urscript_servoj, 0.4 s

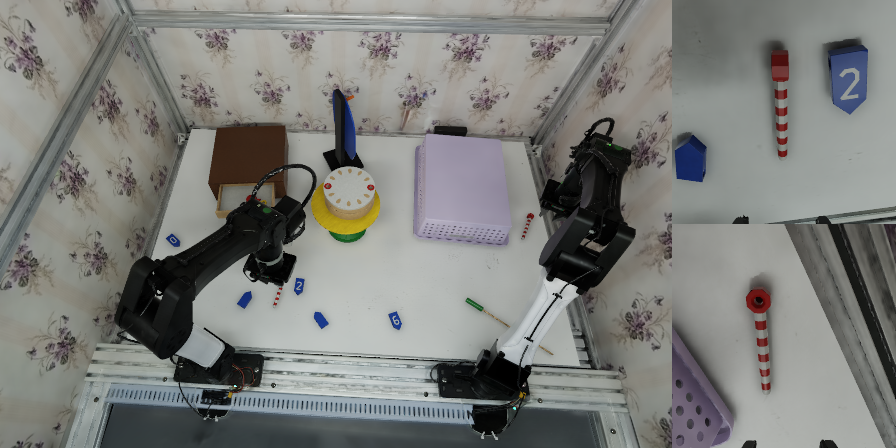R joints -26 131 121 -78 1 1, 405 -500 102, 4 -2 -100, -46 -89 0, 27. L joints -29 87 62 -71 2 -16, 192 189 95, -11 4 -99, -24 -97 -1, 28. Camera -140 16 950, 50 3 -86, 5 -100 -1
servoj([-0.4576, 2.2848, 2.1086, -1.3648, 0.0175, 0.0225]) # right
rq_move(179) # right
servoj([-0.5105, 1.5197, 1.0765, -1.2459, 0.0283, -0.2795]) # left
rq_move(176) # left

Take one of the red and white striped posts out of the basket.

servoj([-0.4178, 2.3949, 2.2423, -1.4400, 0.0214, 0.0452]) # right
rq_move(180) # right
